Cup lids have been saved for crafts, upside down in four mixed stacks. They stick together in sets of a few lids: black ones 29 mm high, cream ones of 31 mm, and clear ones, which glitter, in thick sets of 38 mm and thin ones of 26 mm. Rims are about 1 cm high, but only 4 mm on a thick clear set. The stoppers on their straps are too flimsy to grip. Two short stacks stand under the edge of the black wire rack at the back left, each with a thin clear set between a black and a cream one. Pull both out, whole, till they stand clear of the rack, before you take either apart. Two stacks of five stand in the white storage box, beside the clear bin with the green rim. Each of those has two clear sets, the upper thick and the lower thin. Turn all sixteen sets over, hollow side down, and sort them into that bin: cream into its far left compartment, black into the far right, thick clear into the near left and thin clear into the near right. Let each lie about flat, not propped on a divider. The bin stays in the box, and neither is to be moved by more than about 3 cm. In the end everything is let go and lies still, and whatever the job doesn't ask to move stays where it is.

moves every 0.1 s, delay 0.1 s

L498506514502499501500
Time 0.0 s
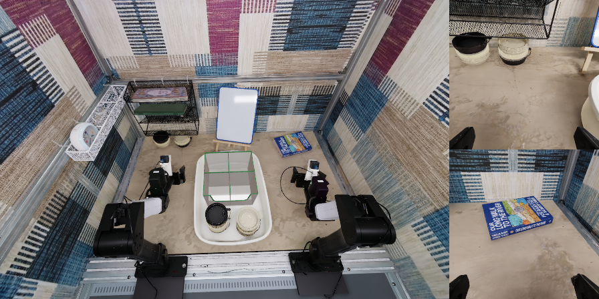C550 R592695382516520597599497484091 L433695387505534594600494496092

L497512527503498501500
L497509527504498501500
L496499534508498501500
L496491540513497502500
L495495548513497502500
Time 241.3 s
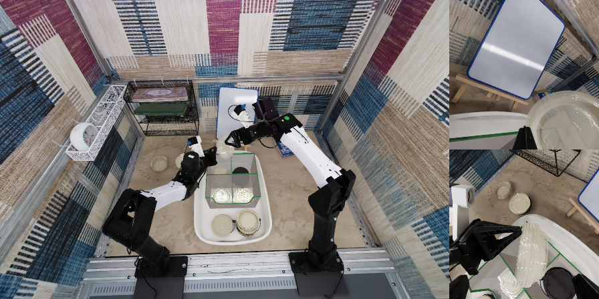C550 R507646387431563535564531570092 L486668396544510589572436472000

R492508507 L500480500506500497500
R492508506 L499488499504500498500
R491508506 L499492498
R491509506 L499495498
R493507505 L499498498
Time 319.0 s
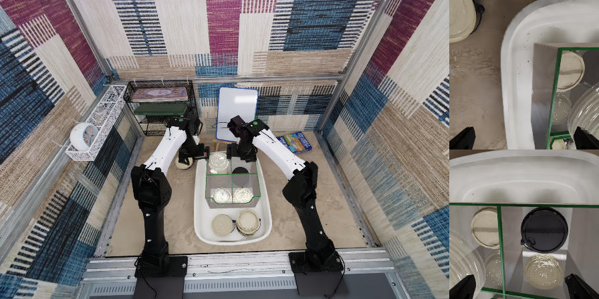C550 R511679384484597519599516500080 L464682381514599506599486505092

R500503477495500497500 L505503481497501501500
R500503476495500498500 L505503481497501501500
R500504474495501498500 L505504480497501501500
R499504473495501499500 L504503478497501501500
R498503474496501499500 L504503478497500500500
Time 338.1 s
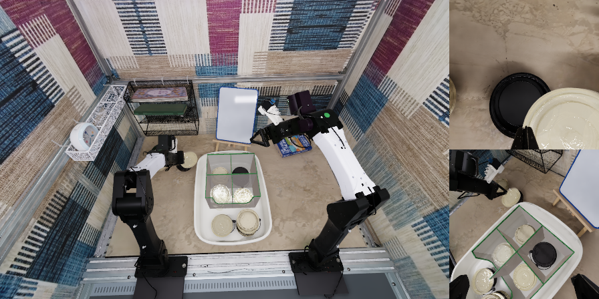C550 R530633377431562537565529571091 L437703403511580559598482505002

R474512514 L533434514531500484499
R477512512 L532439512527502485499
R475514512 L538435510529503484499
R474513514 L536433510530501483499
R476512514 L529438508527500485499
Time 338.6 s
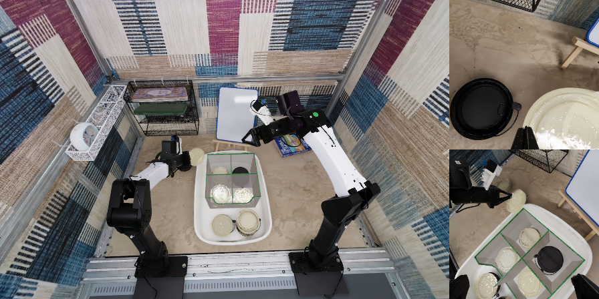C550 R522634378432564537565529570091 L449697402522564574594466501002

R475514514 L532433508529500484499
R475515515 L534429507531500483499
R480513514 L531432507528501486499
R484512512 L528433509525504489499
R488510511 L528434510523506489499
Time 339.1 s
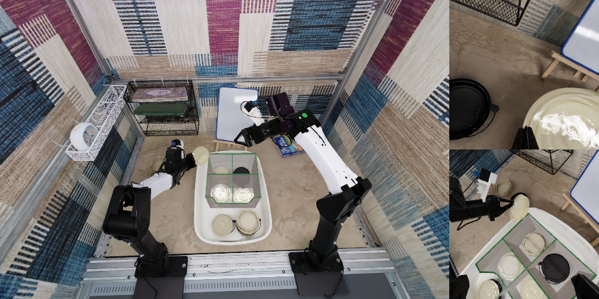C550 R516637380432564536565530570091 L455693400523551583590457502002

R485512511 L536429505527506486499
R485512510 L533436502524506488499
R481516511 L535437498525504486499
R482518512 L529443498523503487499
R481520513 L532439496525501485499
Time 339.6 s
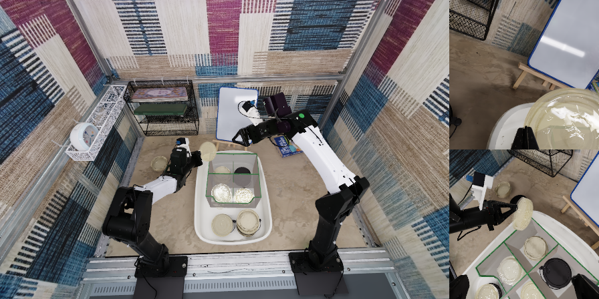C550 R514637381432563537565529570091 L467685400532535588584447490002

R481521513 L534435495527500484499
R482521512 L530432497528499484499
R482522512 L526431498528497483499
R483523511 L520435499525496484499
R484524511 L517443499522496485499
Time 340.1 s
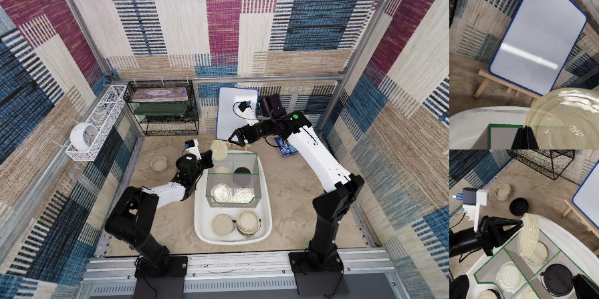C550 R511639383432562538565529570091 L482676397538514591577440477002

R485524510 L514450498520497487499
R486522509 L507456499517497489499
R485523509 L502460500514497491499
R484524510 L498463501512497493499
R483526510 L497466501511498494499
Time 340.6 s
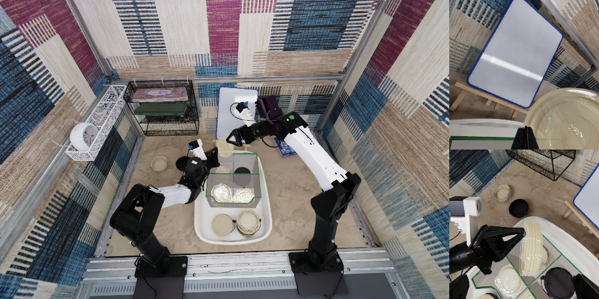C550 R509640384432562538565529570091 L487671396537504593573437473002

R484525509 L498468501510499494499
R484525509 L498469501510499495499
R484524509 L498470501509499495499
R484524509 L499473501508500496499
R486524508 L499477501507500497499
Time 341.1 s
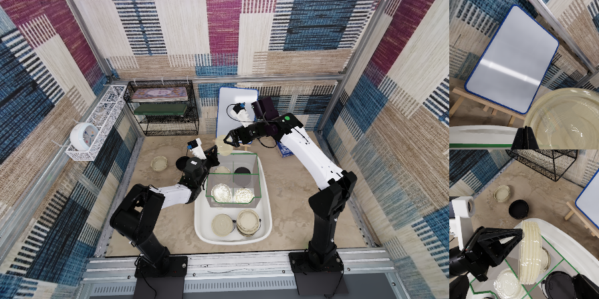C550 R506643386432562538565529570091 L486668397536499593572436471002

R488522507 L499480500505500497499
R490521506 L500484500504500498499
R490520506 L500489500
R490520506 L500492499
R490520506 L499496499
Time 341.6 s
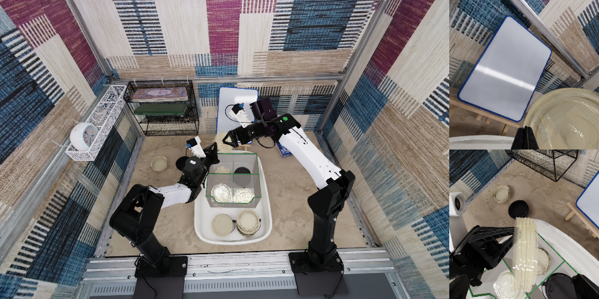C550 R505644387432562538565529570091 L487664397536493593570436469002

R491518504
R495512503
R498502501 L501503500
R500496501 L501503500
R500496500 L500503500
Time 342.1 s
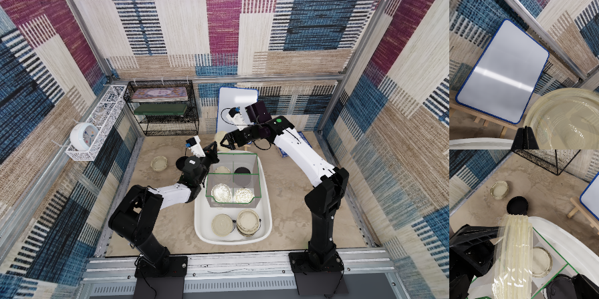C550 R503649388433564537566530569091 L486663397536493593570436468002

R501497499 L500503501
R501497499 L500503501
R501497499 L500503500
R501497500 L500503500
R501497499 L501503500
R501497499 L501503500
R501497499 L500503500
R501498499501500501460 L500503501
R501498499501500501460 L500502500
R501498499501500501460 L500502500
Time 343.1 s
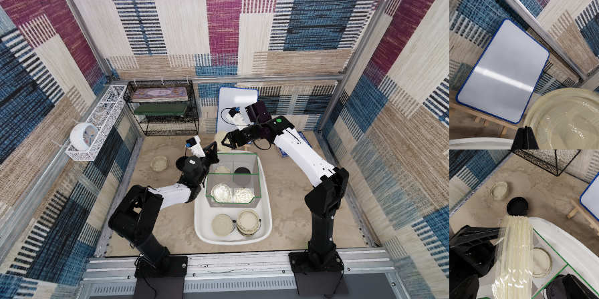C550 R503649388433564537566530569063 L486663397536493593570436468002

R501496499501500501460
R501495499501500501466
R502495500501501500485
R502496499501500500487
R502495499501500500487
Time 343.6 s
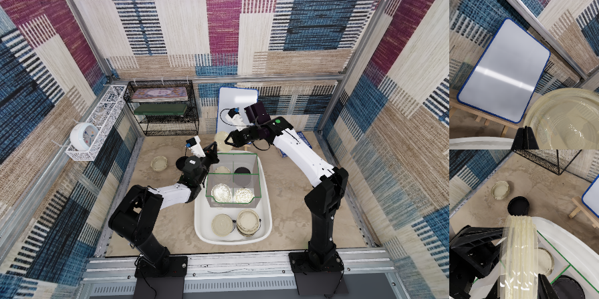C550 R502650387432564536566530569024 L486663397536493593570436469002

R502496499501500500487
R501496499 L500501500500500500519
R501496499 L500501500500500500519
R501497499 L500502500500500500515
R498501499
R498503499
R497503499
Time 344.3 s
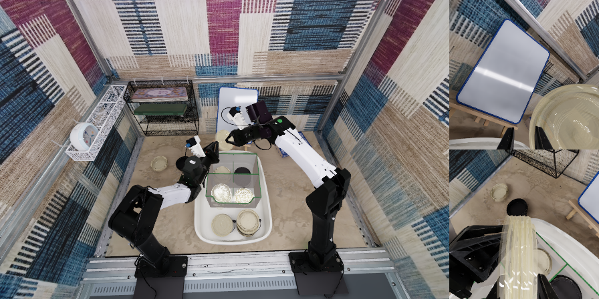C550 R503648387433563538566529569024 L486663397536493593570436468020

R500504502 L496501493
R501505503 L492500486
R504506507 L485496475
R507507512 L479491467501499499500
R513508509503499494490 L472480476502498500505
R515510502505498488490 L468472487503496501505
R511510498505497487490 L474478497501496501500
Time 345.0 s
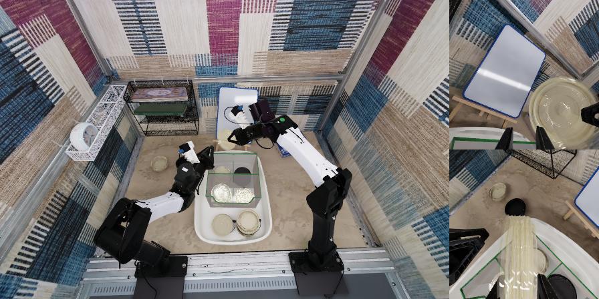C550 R506648388433564538565526571024 L478657388533489594570436468025

R513512492507498482490 L477501503492497507500
R515512486509498479490 L478520508484499512500
R516513479510498476490 L472529514479499516500
R518512474511497474490 L470531514477501518500
R516511483508499480490 L482524507483503514500
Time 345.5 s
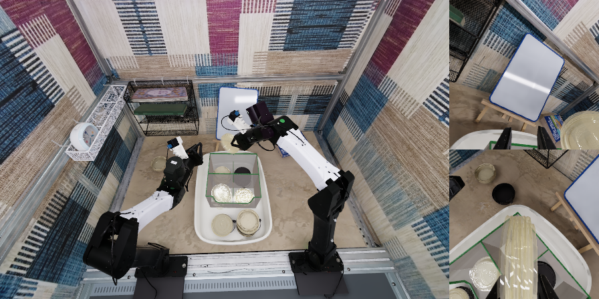C550 R509650384444572542565507576024 L467659391528503596577439480025

R517514485508500479490 L484527506482504513500
R517518485508500478490 L482530507481505514500
R514518486506500480490 L484522507485504512500
R514515484508500480490 L480527510483503513500
R516514484509500479490 L480535509481504514500
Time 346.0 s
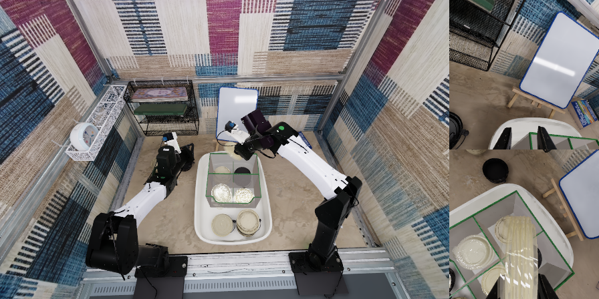C550 R512652375457577547560485579024 L457666395526526593585448491025

R515514486508501481490 L482530509483504512500
R514512486509501481490 L477531509483503512500
R515513486510501479490 L478532509482504513500
R515514487508501481490 L480527509484504512500
R515513487509501480490 L478531509483503513500
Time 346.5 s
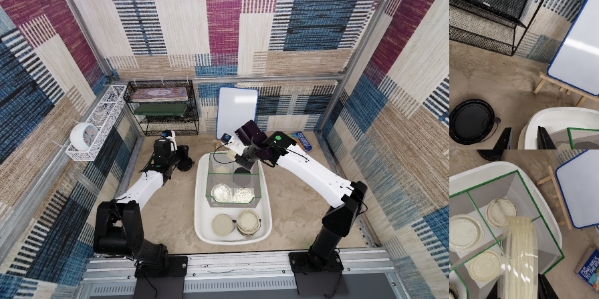C550 R514656367472579554550464578024 L446677401521549584592462500025

R517514487510501480490 L477534508482503513500
R516513487509502481490 L478531508483503512500
R515513487509501480490 L476534508483503512500
R515512488511502480490 L475536507482502513500
R516514488510502480490 L476533507483502513500
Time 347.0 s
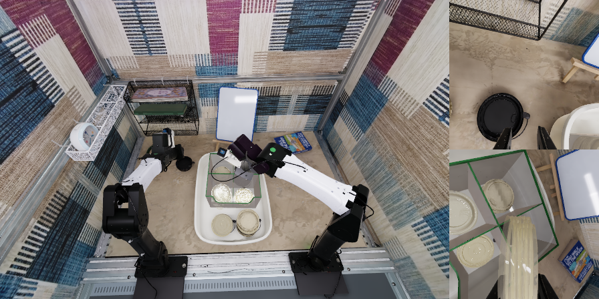C550 R516659361484578561540449576024 L439686405516565574596473503025

R517515488510501480490 L477536505483502513500
R516512492510502481490 L478535501484502512500
R516511493510502482490 L480533500485501511500
R513509495509502485490 L482529499487501510500
R513511496508502486490 L484524497489500509500
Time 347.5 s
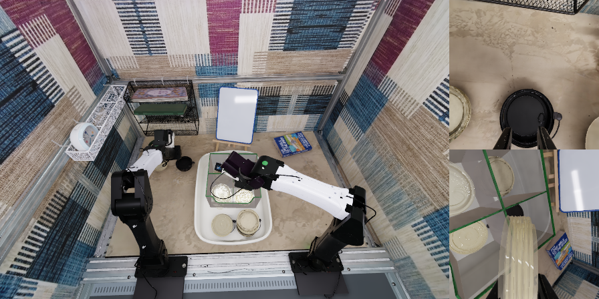C550 R518664355495574568527436572024 L432698409508578562599486504025

R513511498508502487490 L486519496490500508500
R512510499507502488490 L487516496491500507500
R510508500507502489490 L489514496493500506500
R508506500507502491490 L490514496493500506500
R508507500507502491490 L490514495493500506500
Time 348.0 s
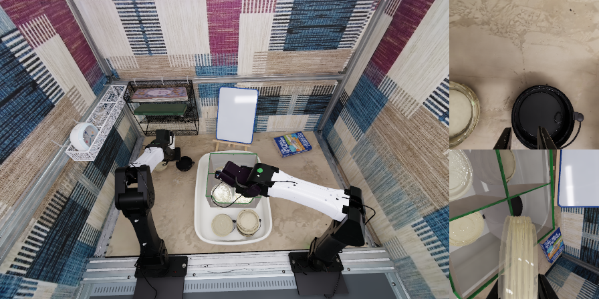C550 R520668353502570571519430569024 L429703409503583555600494504025

R507509500506501491490 L490514496493500505500
R507508501506502492490 L491513496494499505500
R506506502505502493490 L493510497495499504500
R505504502505502494490 L494507497496499503500
R505504502504502495490 L495505498496500502500
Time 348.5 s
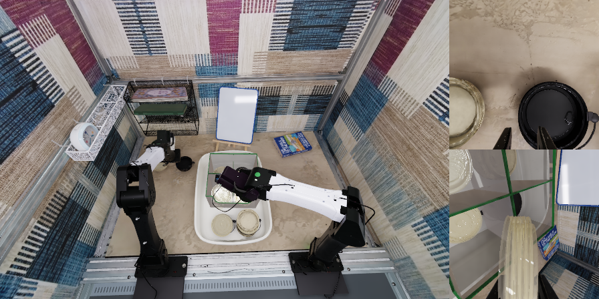C550 R521670352505568573515427567024 L427706408499586552600498504025

R505504502504502495490 L496505498497500501500
R505505502503502495490 L496505498497500501500
R505505502503502495490 L496505497497500501500
R504504502503502496490 L496505497497500501500
R503504501502501497490 L497503498
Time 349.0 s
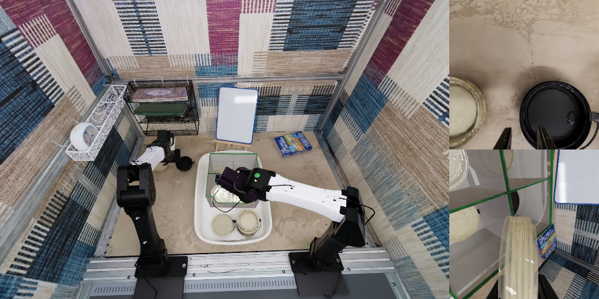C550 R521670353507566575514425565024 L427707408499586550600499504025

R501504501 L498501499
R500503501
R499502501
R499502500
hold
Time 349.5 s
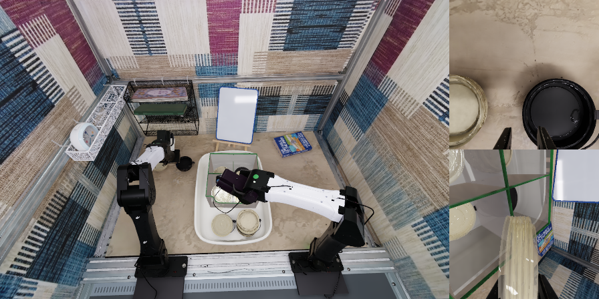C550 R522670353509565576512424564024 L426707408498587549600500504025

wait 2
R500512501 L500504501
R499523502499500499490 L499509501
R499535503499501498490 L499515502
R497540505500501498490 L498520503
R496542506 L499523503
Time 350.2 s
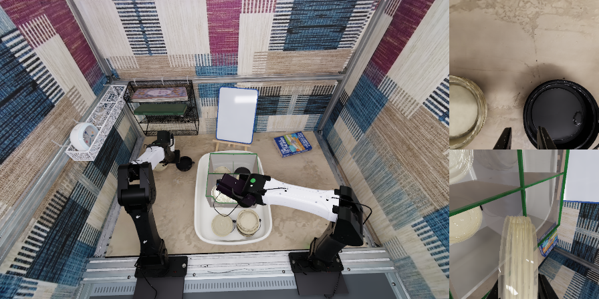C550 R522679353511565575510424565024 L426709408498587549600500504025

R496538507502501500490 L499523502
R495525507 L500518501
R495518508503500502490 L500514501
R496514507502500502490 L501511501
R498515506 L501511501
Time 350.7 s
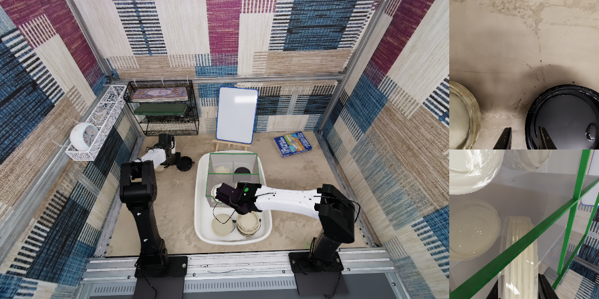C550 R522693353512565575509424565024 L425715410498587549600500504025

R499514506 L501512499
R500511506501500499490 L501511498
R501508506 L501510498
R501507505 L501510498
R502508505 L501510498
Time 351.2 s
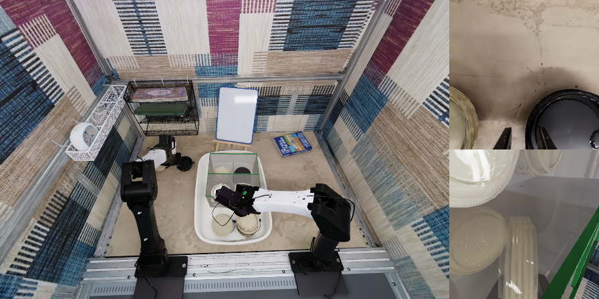C550 R521698354512565575510424564024 L425717410498587550600500504025

R503509505 L501510497
R503509505500500497490 L501510497
R503506504 L501509497
R502502504 L501508497
R503500504 L501507496
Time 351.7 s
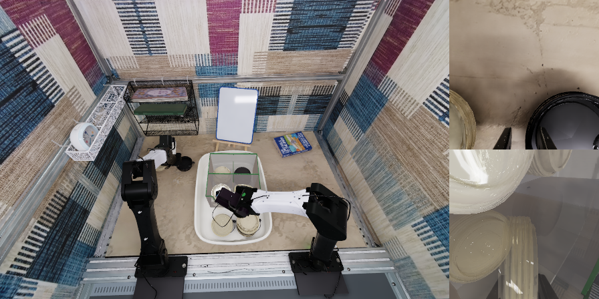C550 R521702354512565575509424564024 L425718411498587550600500504025

R503499504 L501507496
R503499504 L501507496
R503499503 L501505497
R503499503 L501504497
R501499502 L501504496
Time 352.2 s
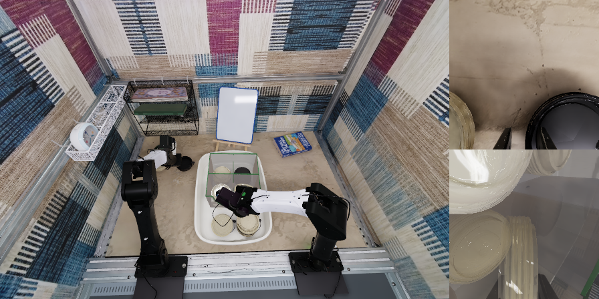C550 R521702355513564575509423564023 L425719411498586551600500504025

L501504496
L501504496
L501504496
L501504495
L501503496
L500503496
L500503496
R500499500500501501514 L500503496498500500475
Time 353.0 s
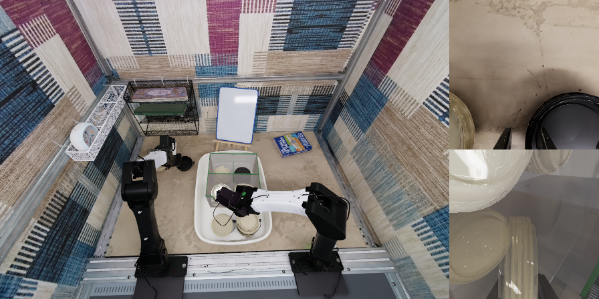C550 R521702355513564575508423564023 L425719411498586551600500504025

R500499500500501501513 L500503496498500500475
R500499500500501501511 L499503495498499501490
L498504495
L498503495
L499503496
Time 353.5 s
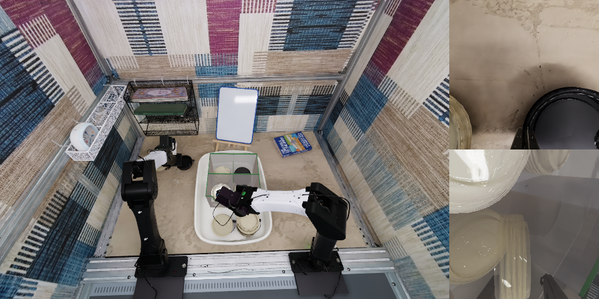C550 R521701355513564575508423564035 L426719411499586552600499504003

R498492491 L499500497
R496484482 L499497498
R495472476 L498492499
R496464472 L498487499
R501467479 L499486499
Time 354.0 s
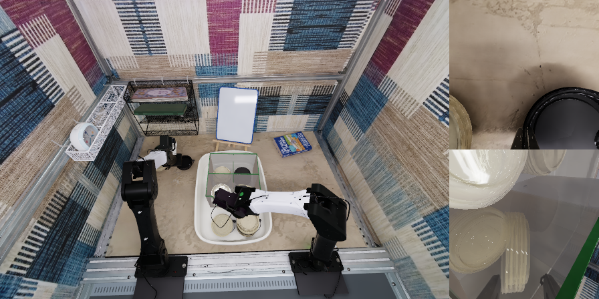C550 R519697351514564575509424564035 L425719411498586551600499504003

R505466486499501503500 L499478501
R507467491497502506500 L500470503
R505465494494502513500 L501454504505500497498
R503465496491502519500 L503438507510500494498
R502469498489502521500 L507425512517500491498
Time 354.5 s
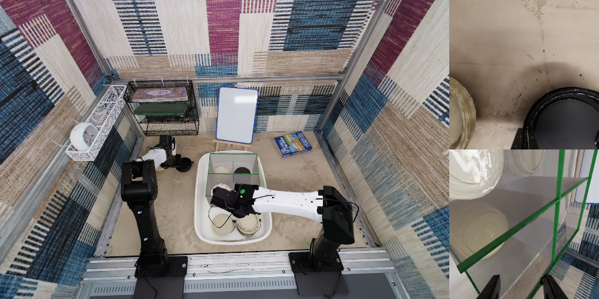C550 R518685348511566574515425564035 L425718406498590543600500505003

R501480498491501515500 L507429520520500492498
R497484498491499514500 L511425523523500490498
R496487497491499514500 L514430521523500489498
R497478502489500519500 L521425517526500486498
R496478501492499516500 L518432518524500488498
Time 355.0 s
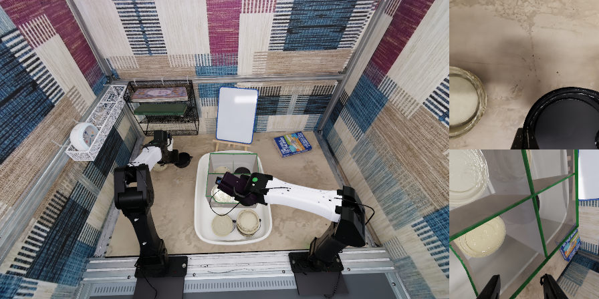C550 R520677351502574567532436570035 L427704404504586550599492506003

R495472503491499519500 L522424519528501486498
R494482498493497514500 L518434523525501489498
R494478502491497517500 L526432519528501486498
R495472506490498520500 L533426518531501484498
R493474504492497518500 L529431518528501486498
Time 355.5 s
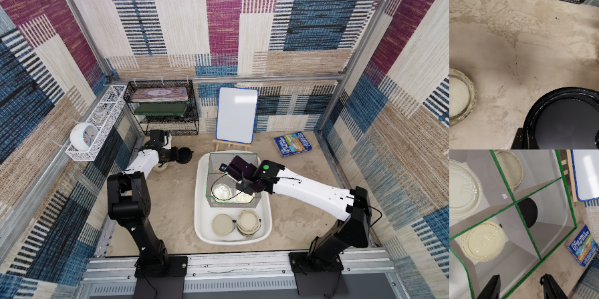C550 R520670355492579561546449573035 L432695402512579561598479507003

R492481498495496513500 L523434522526502490498
R492482497494495514500 L526432521528502488498
R491474504491496519500 L535431515531502485498
R492474505493497517500 L532434513529502487498
R492481501496496513500 L525433518527503490498
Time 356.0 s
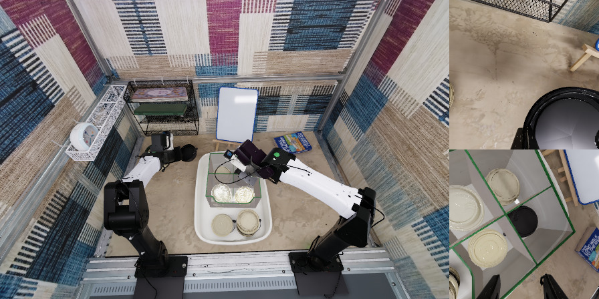C550 R520662360481580556555461574035 L439690401519570569595469505003

R489488499493495513500 L526430519529502488498
R489483505491496517500 L535431513531502486498
R489482506493496515500 L531435510528502487498
R489486503495496513500 L527433513527502489498
R486487502493496514540 L528429514530501487498
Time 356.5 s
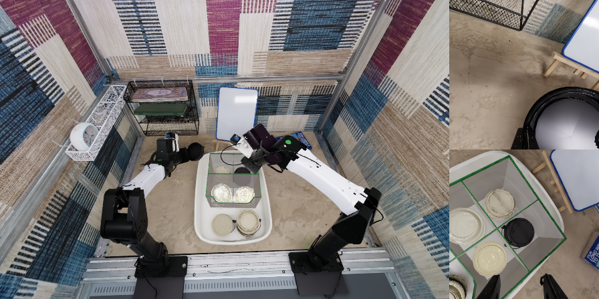C550 R521655365471579554562473573035 L449686401526559577592460500003

R486483508491497518540 L536429508532501485498
R487483508493497516539 L532433507529501487498
R489487503494497513518 L526431510528501488498
R486486502493496515510 L527428510530499487498
R484481509491496519500 L535429505532499484498
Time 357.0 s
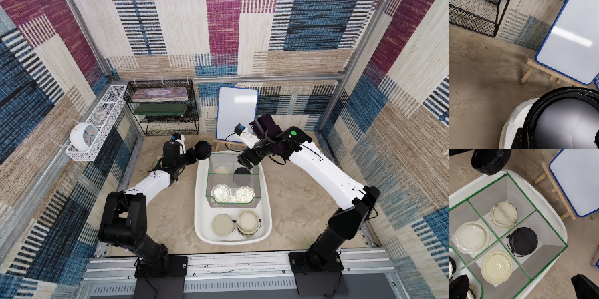C550 R520650370462578549566486573091 L459683400531547583587451495003

R486484508493497516500 L532433504529500486498
R487487505494496514500 L526431506528500487498
R485487503493496515500 L527428505531499485498
R482482509492496519500 L535430501532499483498
R485485508494497516500 L532435500529500484498
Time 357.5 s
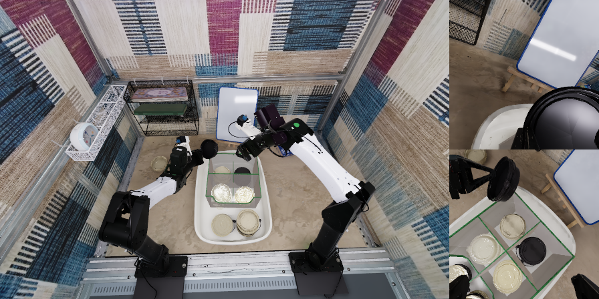C550 R518645376450574544569503572091 L471680398534531589582445488003

R486487506494496515500 L527435502527500484498
R480489506493496517500 L528438502528499483498
R476487514493497521500 L536444497528499482498
R477489514494497519500 L537447495527500483498
R472496512496496516500 L522446498523500485498
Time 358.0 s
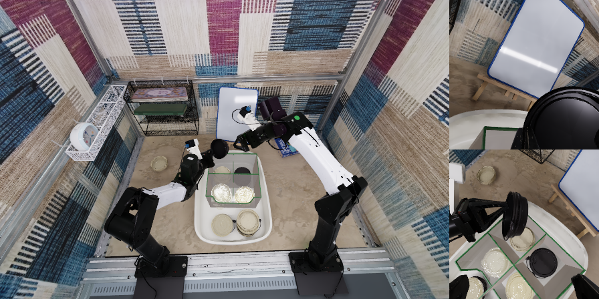C550 R516643382442571540570519569091 L483677396536516592577440480003

R469498508499496513500 L506442502521498486498
R469499507501495511500 L500443503519498488498
R474499505502495509500 L501448502517500489498
R474503503501495508500 L503453501515501490498
R475504501501494506500 L504455501514501491498
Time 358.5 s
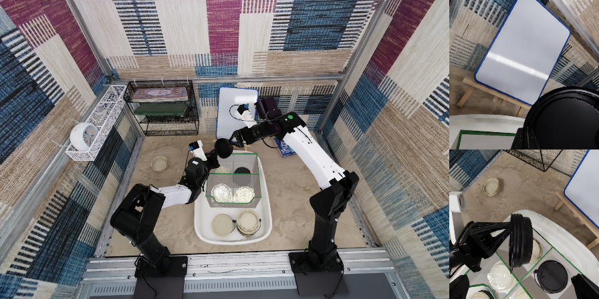C550 R511645387437567540570527566091 L486674396535506593575438476002

R476504501501494506500 L503458500513501492498
R478504500501494505500 L503462501512501493498
R479502500502495505500 L502467500510501494498
R480501499502495505500 L501475500508501496498
R479503500502495505500 L501484499505501498498
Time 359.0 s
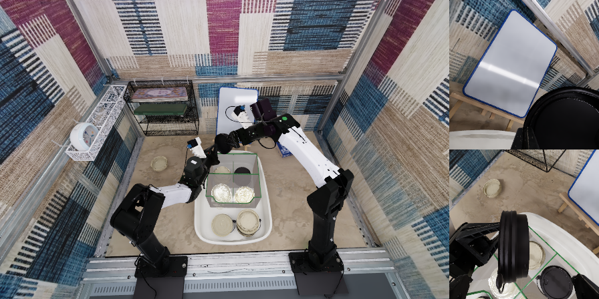C550 R508647388436567539570528566091 L486666397535497594571436471002

R482503500502495504500 L500491499
R484503500501495504500 L501496499
R486501498501495504500
R487499498502495504500 L501502499
R488498497502495504500 L501503500
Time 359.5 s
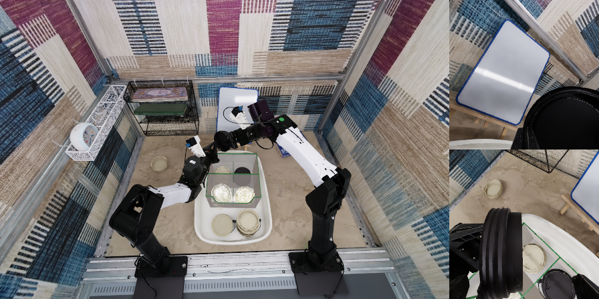C550 R506649389436566539569528566091 L486663397535492593570436468002

R488498497502495504500 L500503500
R489498496501496504500 L500503500
R492497497501496503500 L501503500
R495497498501498502500 L501503499
R498497499 L500502500
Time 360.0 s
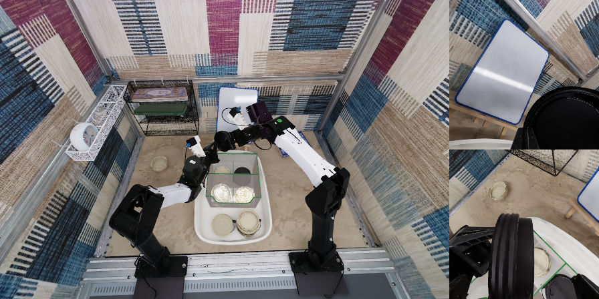C550 R503649388433564537566530569091 L487663397536492593570436468002

L499503500
L500503500
L500503500
L500502500
L500502500
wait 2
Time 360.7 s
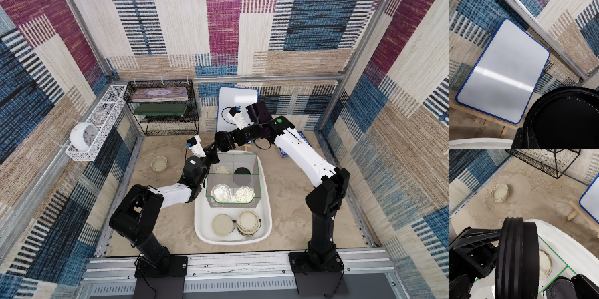C550 R503649388432563537565530569091 L487663397536493593570436468002

hold
hold
hold
R501500499500500500460
R501500499500500500460
R501499499500500500460
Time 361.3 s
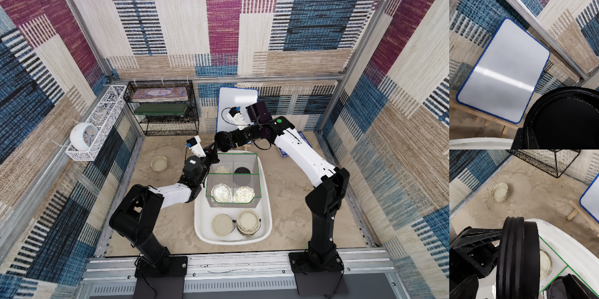C550 R503649388432563537566530569064 L487663397536493593570436468002

R501497500500500500461
R501496500501500500469
R502496501501500500486
R502496501501500500487
R501496500501500500487
R501496500 L499500500500500500519
R501497500 L499500500500500500519
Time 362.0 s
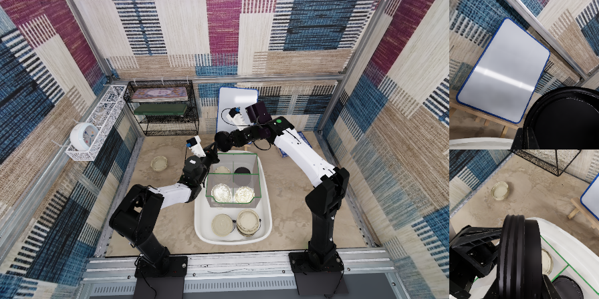C550 R503649388432564536565530569027 L487663397536493593570436468006

R501497501 L500501500500500500514
R501498501
R500498501
hold
R501500502 L495500493
